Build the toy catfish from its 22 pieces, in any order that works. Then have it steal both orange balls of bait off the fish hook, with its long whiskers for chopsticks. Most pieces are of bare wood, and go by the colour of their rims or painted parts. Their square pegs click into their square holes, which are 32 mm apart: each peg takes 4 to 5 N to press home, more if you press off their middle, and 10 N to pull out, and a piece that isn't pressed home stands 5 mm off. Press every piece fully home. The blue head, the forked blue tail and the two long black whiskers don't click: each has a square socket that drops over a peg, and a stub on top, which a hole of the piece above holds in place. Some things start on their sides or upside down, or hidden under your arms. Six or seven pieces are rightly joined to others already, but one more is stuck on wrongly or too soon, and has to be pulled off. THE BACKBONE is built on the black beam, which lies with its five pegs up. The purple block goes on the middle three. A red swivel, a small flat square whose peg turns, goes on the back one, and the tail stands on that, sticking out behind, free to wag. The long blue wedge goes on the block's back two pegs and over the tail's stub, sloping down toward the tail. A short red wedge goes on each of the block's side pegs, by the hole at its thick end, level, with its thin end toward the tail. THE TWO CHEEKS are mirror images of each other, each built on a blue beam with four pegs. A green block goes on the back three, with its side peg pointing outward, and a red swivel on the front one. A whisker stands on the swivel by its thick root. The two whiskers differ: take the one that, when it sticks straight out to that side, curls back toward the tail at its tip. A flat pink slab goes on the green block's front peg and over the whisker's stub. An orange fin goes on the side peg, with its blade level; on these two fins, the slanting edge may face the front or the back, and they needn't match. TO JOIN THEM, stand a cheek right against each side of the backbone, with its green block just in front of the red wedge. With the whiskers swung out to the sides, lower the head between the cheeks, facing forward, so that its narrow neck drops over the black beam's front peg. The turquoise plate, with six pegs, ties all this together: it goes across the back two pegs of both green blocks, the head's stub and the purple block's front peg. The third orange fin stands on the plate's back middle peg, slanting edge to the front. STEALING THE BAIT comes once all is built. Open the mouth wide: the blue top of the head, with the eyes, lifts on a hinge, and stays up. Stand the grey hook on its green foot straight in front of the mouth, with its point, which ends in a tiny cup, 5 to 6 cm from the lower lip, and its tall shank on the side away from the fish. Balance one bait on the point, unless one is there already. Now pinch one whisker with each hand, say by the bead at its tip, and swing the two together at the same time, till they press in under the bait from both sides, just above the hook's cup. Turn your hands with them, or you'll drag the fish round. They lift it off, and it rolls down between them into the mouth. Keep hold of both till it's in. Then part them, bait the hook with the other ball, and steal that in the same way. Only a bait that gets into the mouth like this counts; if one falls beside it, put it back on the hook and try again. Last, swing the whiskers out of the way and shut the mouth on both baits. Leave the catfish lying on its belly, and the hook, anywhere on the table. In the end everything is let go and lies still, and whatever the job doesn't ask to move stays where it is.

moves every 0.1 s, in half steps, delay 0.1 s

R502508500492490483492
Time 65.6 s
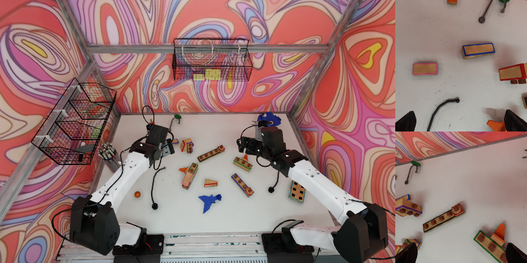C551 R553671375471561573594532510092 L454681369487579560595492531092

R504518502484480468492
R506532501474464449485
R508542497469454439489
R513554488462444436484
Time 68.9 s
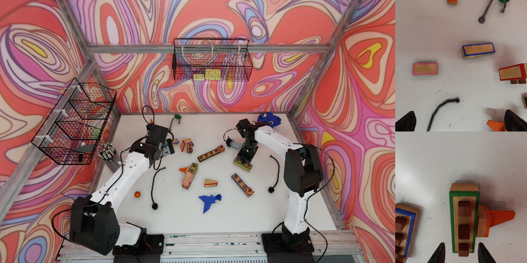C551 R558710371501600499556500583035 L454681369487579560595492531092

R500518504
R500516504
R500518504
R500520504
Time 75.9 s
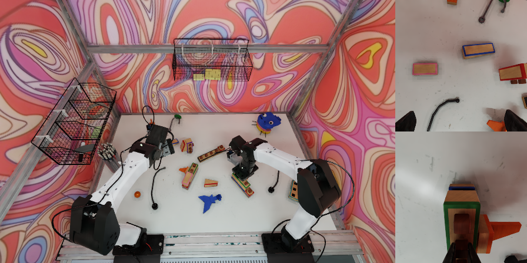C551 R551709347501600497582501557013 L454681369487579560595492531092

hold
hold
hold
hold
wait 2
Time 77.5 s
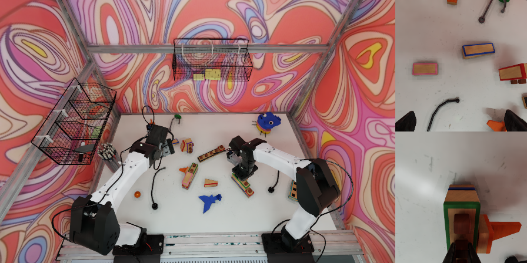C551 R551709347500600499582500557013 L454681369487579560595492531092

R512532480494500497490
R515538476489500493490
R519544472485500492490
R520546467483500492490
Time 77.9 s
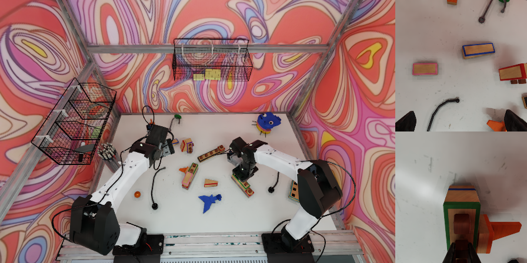C551 R551710347500600499582500557013 L454681369487579560595492531092

R524552463480500488490
R527560457478498486490
R531566452476500485490
R532568450474500485490
R538572443472500483490
R541576439470500481490
R539576439470500481490
R539576439470498481490
R530562450476498485490
R524548463483498490490
R517532474487500493490
R510518485494500497490
R505512491496500498490
R500500498500498502490
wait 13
R502502496500500502516
R502502496500500502516
R502502496500500502514
R500500500500500500500
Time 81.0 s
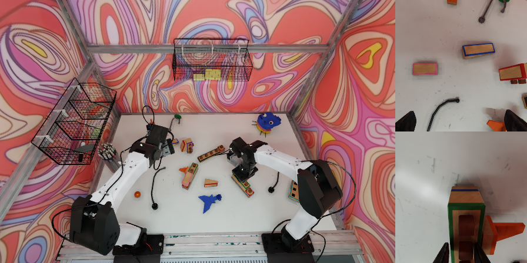C551 R551710346499600498582502557028 L454681369487579560595492531092

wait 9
R479464509508512515500 L522504477504514502492
R458428519518526530500 L543510455510528503492
R432420522520544552494 L574528425515548504484
R412416524522558568494 L598532412519564506488
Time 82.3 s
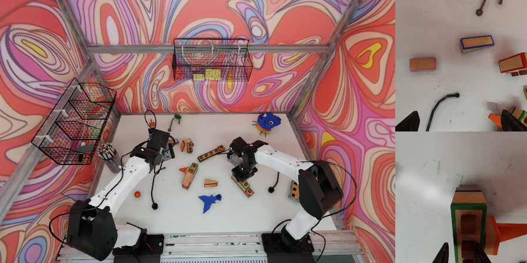C551 R548707346491600500586508550026 L458685361492578562598494520080

R396428526515562581491 L612540408521576506481
R386446527508562588494 L618546410523582505487
R375456535501558595490 L610544425523576503484
R366452542498552601493 L604538442524570501490
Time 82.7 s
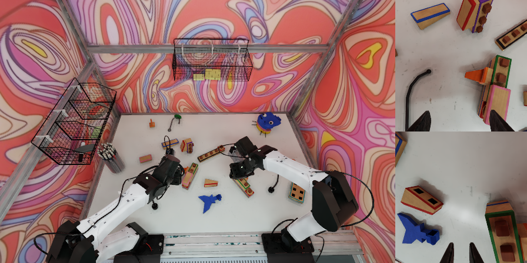C551 R535704347459591510590538523014 L475696343516575564598498478057

R357448549492544606493 L575534485518544500495
R349444554489536610500 L553534520512524499500
R349452554486522604492 L534514532510510497500
R355456547483512599500 L521502526507506495500
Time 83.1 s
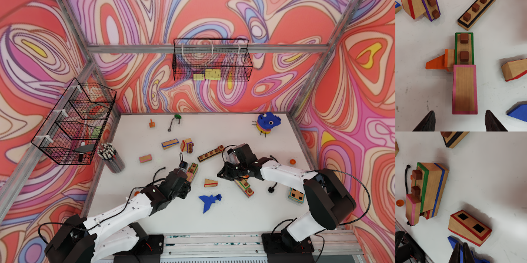C551 R518708351427567513567574497000 L484704341526574562592501461052

R371442547497506575500 L512486515509504493500
R387426547510502555500 L507488511505502495500
R424422535516500536500 L503492506
R451430530517502526500 L503494506
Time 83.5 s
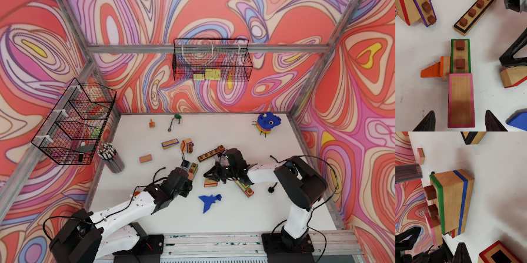C551 R503709354413548511547587489000 L485704342528572564591500460052

R475444523514502518500 L503494506
R482456518512502513500 L503494506
R484462514511500511500 L503494506
R486464514511500509500 L503494506
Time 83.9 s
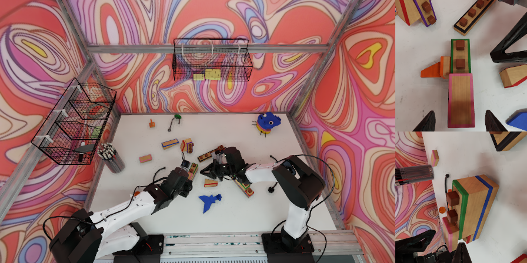C551 R502707355412545512544589489000 L485703342528572564591500459052

R486464514511500509500 L502494504
R486464514511500509500 L502496504
R486464514511500509500 L502496502
R486464514511500509500 L500496502
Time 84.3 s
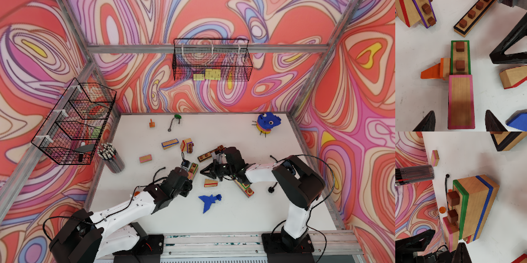C551 R502707355411545512544589489000 L485703342528571564591500459052

R486464514511500509500
R486466514511500509500
R487468512511500507500
R491476507509500505500
